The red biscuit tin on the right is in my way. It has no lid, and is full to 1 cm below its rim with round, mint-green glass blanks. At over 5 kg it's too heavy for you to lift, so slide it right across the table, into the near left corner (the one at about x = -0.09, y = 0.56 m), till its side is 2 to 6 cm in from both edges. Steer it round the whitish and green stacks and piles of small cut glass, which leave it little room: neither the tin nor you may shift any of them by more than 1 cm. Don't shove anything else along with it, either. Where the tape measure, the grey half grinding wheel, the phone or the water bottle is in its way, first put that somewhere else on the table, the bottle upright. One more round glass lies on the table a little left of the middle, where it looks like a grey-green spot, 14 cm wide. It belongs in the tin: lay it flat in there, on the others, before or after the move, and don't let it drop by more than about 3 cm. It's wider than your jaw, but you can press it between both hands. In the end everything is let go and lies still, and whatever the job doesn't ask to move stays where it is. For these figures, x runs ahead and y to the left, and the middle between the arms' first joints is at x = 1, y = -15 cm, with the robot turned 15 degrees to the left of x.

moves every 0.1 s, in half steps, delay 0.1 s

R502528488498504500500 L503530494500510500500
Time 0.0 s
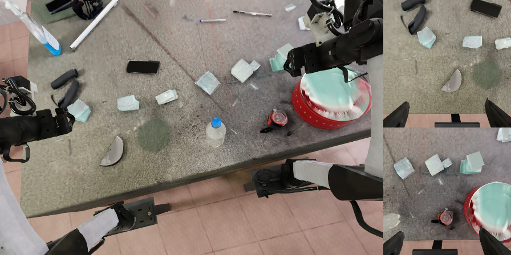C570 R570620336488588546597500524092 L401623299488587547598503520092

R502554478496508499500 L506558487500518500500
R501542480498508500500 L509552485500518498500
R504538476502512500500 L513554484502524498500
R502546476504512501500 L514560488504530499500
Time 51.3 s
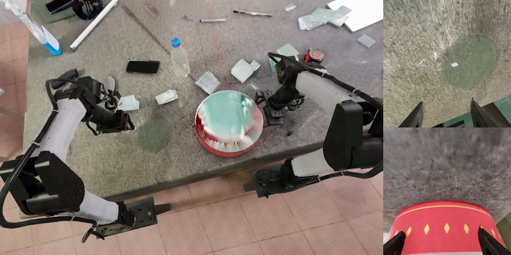C570 R554684324466594492520499402069 L427677311525597500597475501041

R500500500500500500500 L500500500500500500500
R500500500500500500519 L500500500500500500513
R496500499500500502519 L500500500500500500513
R496498499500500502509 L500500500500500500506
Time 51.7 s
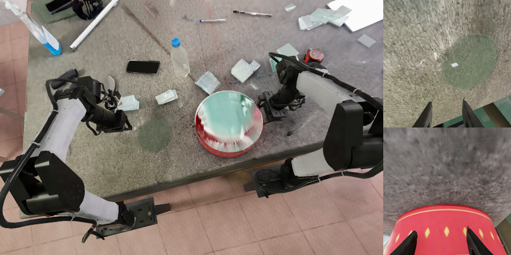C570 R555684324467594492520499402068 L427677311525597500597475501041

hold
hold
R506470503500500502460 L500504500500498500487
R515442505500500502460 L502508498500498500487
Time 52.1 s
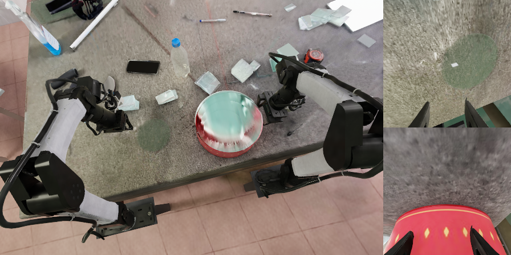C570 R555684323468594491519497402048 L427677311525597500597475501034

R512440512506498503481 L503508496500496500494
R509426528513494504500 L503512494
R515412529513496504500 L504514490498494500500
R519400534515496505500 L504518487496494499500
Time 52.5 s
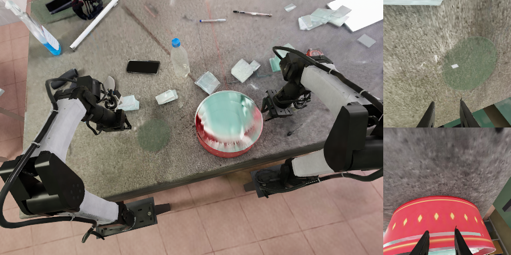C570 R557675321468593485520491402029 L427678312525597502597475501028

R515424533518496503500 L505516485496494499500
R479446525522484504500 L505516485496494499500
R447458513520474503500 L507518483496492499500
R439460510520472503500 L507518483496492499500
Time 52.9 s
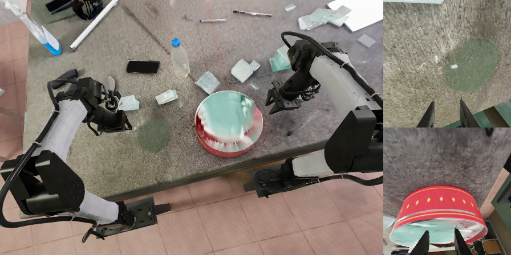C570 R556667323468594487526496404029 L427680312525597502597475503028

R429464510520470503500 L507516483496492499500
R423472509520470503500 L507516485496492499500
R427476510519472505500 L509514485498494500500
R427478512519474505500 L509516483498494500500
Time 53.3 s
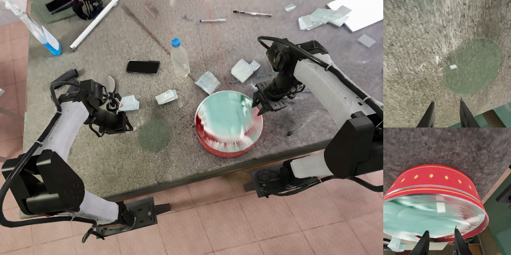C570 R544665321470594486545501411029 L427682311525597502597475506028

R421478513520472503500 L509516483498494500500
R427480514520474503500 L509512483498494500500
R427484514518474503500 L509512485498494500500
R423490513516472503500 L509512485498494500500
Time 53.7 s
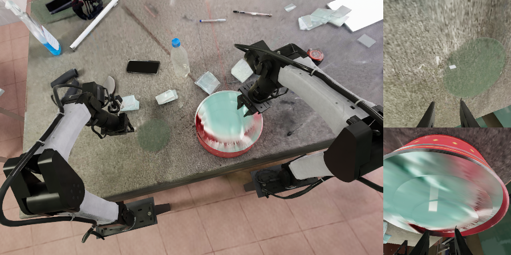C570 R532664320470595488560509420029 L428684311525597502596474508028

R431490514516476501500 L509512485
R428490516516474501500 L509514485
R422488515518472501500 L507514485498496502500
R428488518518474503500 L507514485
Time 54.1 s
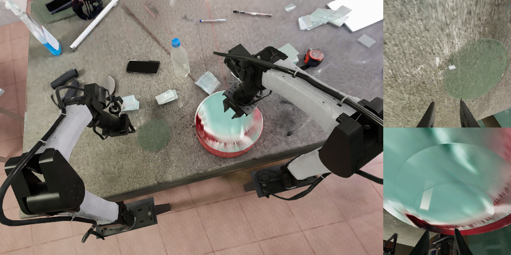C570 R520664319472595487572513432029 L428686310525597502596474509028

R427490514518472501500 L507514485498494502500
R420488515520468501500 L507518485
R426490516518470503500 L505516483
R424490515518468503500 L505516483
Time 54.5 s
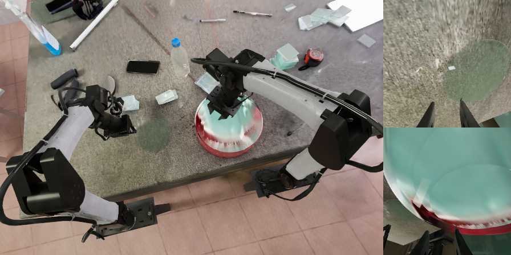C570 R508664317473596488582516445029 L429688310525597503596474511028

R418490514520466503500 L505518485
R423490513520468503500 L505516485
R421492511520466503500 L505518485496496501500
R416490514520466503500 L505520485
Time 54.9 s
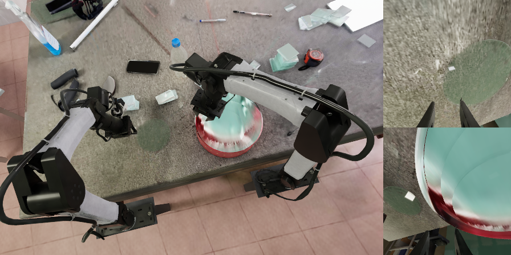C570 R497664317475596489590519461029 L429689310525597504596474511028

R423490513518468503500 L505520485
R421492509518466503500 L503522482
R419492508518464503500 L503526482
R421494509518466503500 L503526482
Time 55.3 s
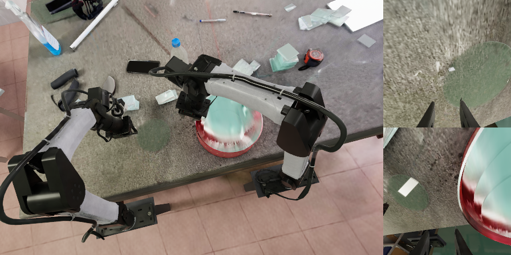C570 R486664316475596490595522476029 L429690311525597505596475511028

R420500506518466501500 L503528480494498501500
R418504506518464501500 L503526482
R420506506518466503500 L503526482494498501500
R444534509514474502500 L503526482494498501500
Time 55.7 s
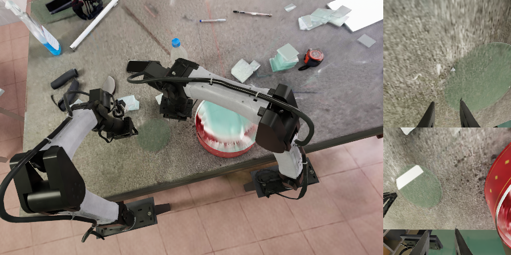C570 R472665315476597492597524497029 L429692310525597505596475511028

R465560512512480502500 L503526482494496501500
R477578514510484502500 L503526480494496501500
R493598507507488495500 L503526480494498501500
R500606502503488492500 L503526480494498501500
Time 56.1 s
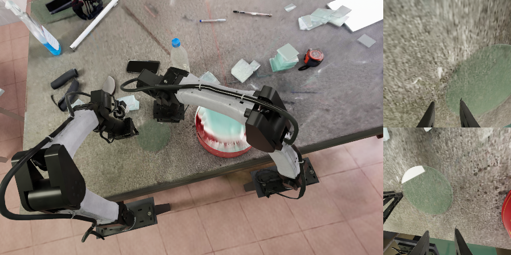C570 R467674316473596494596527506029 L429694310525597505596474512028

R502600502503490492500 L503526482494498501500
R504576503503492494500 L503522480494498501500
R502564502503494496500 L503522480494498501500
R499556504505494497500 L503520480494498501500
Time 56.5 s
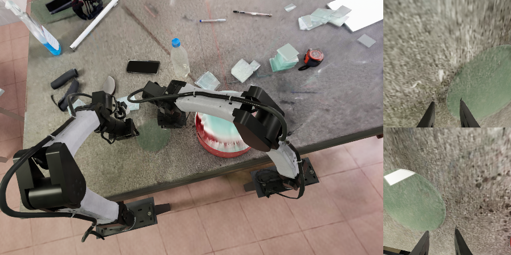C570 R467686316475597494596526509029 L429696310525597505596474512028

R499554504505494497500 L503520482494498501500
R502552502503494496500 L503520482494498501500
R502546502503494496500 L503518482
R499540504503496496500 L503518480494498501500
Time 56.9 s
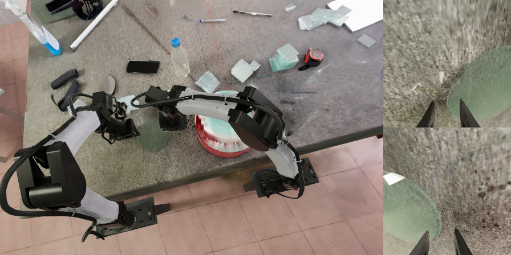C570 R468692316475597494596526510029 L429696310525597505596474512028

R499536504 L503516480
R499536504 L503518482
R501536504503496496500 L503518482
R502536502503496496500 L503518482
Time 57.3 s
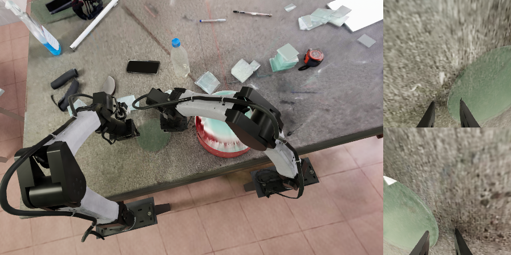C570 R467694316474597494596526511029 L429697310525597505596474512028

R504536503503496496500 L503516480
R506536501501496494500 L503516480
R508536499501496492500 L503516480
R508536499501496492500 L503516480
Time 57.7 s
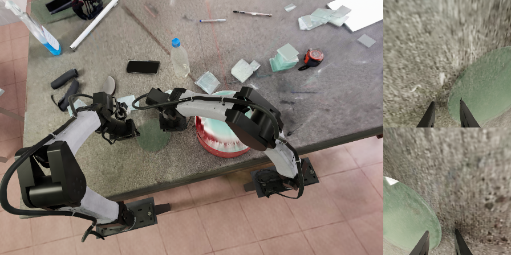C570 R466694316473596495596527511029 L429697310525597505596474512028

R508536499501496492500 L503516480
R508536499501498492500 L503516480
R508536499501498492500 L503516480
R508536499499498492500 L503516480
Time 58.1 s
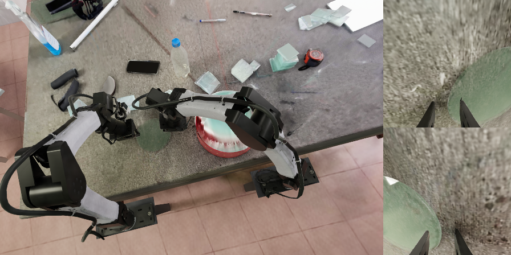C570 R466694316473596495595527512029 L429697310525597505596474513028

R508536499499498492500 L503516480
R509540481496496485500 L508516477492500499500
R511544461494496479500 L513516474488500498500
R498542463495496483500 L521516475489500496500
R485540471496498489500 L526516476489500496500
R479540482495500491500 L530514479491502494500
R478540484493500491500 L528514478491500494500
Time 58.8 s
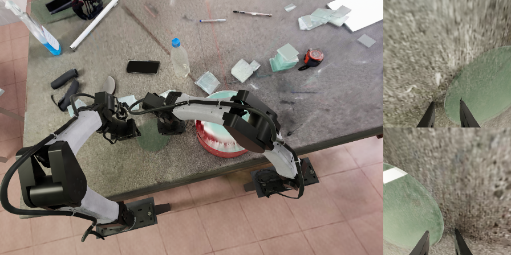C570 R465694313478597495596523514029 L431697310526597504596474512028

R476538486495500495500 L526514478491500494500
R476538486495500495500 L528514478491500492500
R478536484492500497500 L528512480492500490500
R478534484492498499500 L528510480492500490500
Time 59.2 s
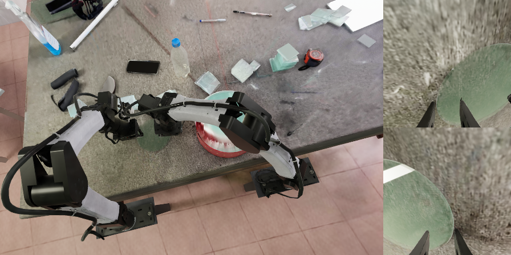C570 R463695312479598494597522514029 L433697310527596503596473512028

R475530479493496503500 L534510481492502486500
R470528476493496505500 L540508482493502485500
R468526476491494507500 L544506481493502483500
R462522473490494508500 L550504482494504479500
R460522471490494508500 L554504483494504477500
R457518468490492510500 L558502484494504475500
R457518468490492510500 L556502483494504477500
R457518468490494510500 L556502483494504477500
R457518468490492510500 L556502483494504477500
R459520469490492510500 L556502483494504477500
R459520469490492510500 L556502483494504477500
R459518469490492510500 L556502483494504477500
R459520469490492510500 L556502483494504475500
R457518468490492510500 L556502483494504477500
R446498470491492517500 L557498488496504475500
R435478475494492523500 L558494492499504473500
R437454475495492528500 L563476499503506472500
R437432475497492530500 L568456508509506473500
R446408474497492532500 L578434509511508471500
R454384474498492534500 L585412511515508472500
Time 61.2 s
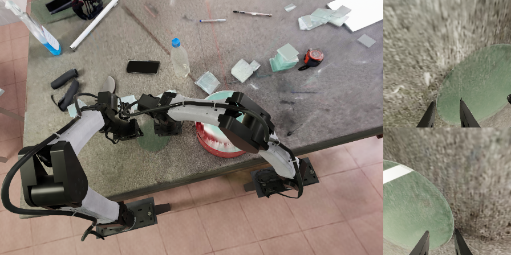C570 R463694312480598494597521513029 L433696310526596503596474512029

R460374475498492536500 L589400513517508471500
R462370475500494536500 L587400513517506471500
R457386476498494536500 L585420511513506470500
R455404476496492534500 L582434508511506469500
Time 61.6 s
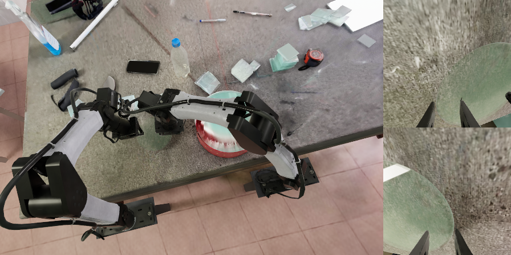C570 R466686311479598495597522513029 L436687309525597505596475511029

R451418477496492534500 L578448507510506467500
R447424479496492534500 L574452509510506467500
R447426481496492534500 L574454509510506467500
R445428480496492534500 L572454508510508467500
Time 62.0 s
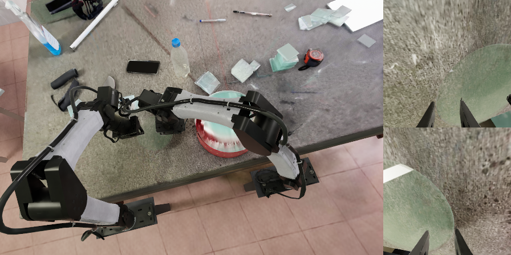C570 R467685310479598495597522513029 L437687309525597505596475511029

R445428480496492534500 L572454508510508467500
R445428480496492534500 L572454508510508467500
R445428480496492534500 L572454508510508467500
R445428480496492534500 L571454510510508467500
R449422479496492534500 L576448507510508467500
R455418478495492532500 L581442504510508467500
R468398472495492532500 L592420498510508467500
R479380470496492534500 L601400493510508467500
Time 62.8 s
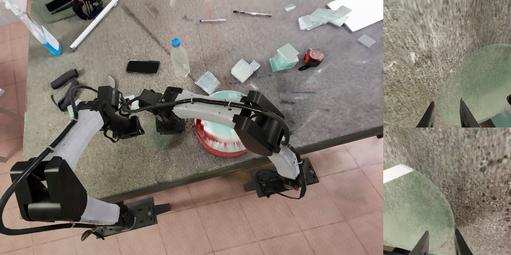C570 R469683310480598494597521513029 L438685308525597503596475511029

R497364469496492534500 L617382492512508466500
R486382475496492534500 L604402498512506466500
R494384477496492534500 L612400495510506467500
R505404481496490534500 L627422495502504468500
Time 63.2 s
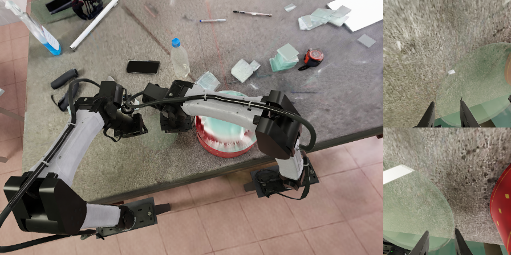C570 R475672308478597495597522512029 L445674306525597505596475510029

R525412482497490532500 L648434499500506467500
R516422489496488534500 L638446501500504467500
R514436490496488534500 L640458502498504467500
R516448491494486534500 L643466504498504467500
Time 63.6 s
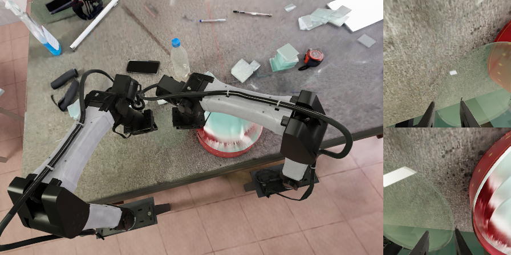C570 R487666309478597497597523510029 L457670307525597505596475509029

R514452490494484534500 L643466506500504467500
R515452494496484534500 L643462508500504467500
R520454491496484534500 L645460509499504469500
R516458489494484534500 L641460506499504469500
